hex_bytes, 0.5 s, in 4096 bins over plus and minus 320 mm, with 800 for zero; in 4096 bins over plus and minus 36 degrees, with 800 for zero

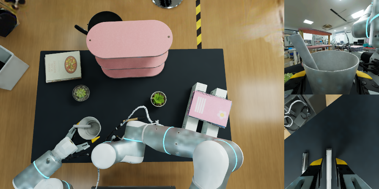R -128 1189 -61, 0 100 1, -80 0 60, 31. L -267 1039 13, 72 19 67, 68 0 -73, 110. Camera 1207, 0 98 18, 100 0 0

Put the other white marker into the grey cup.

8058018058018027F9FFF800800800800800800817
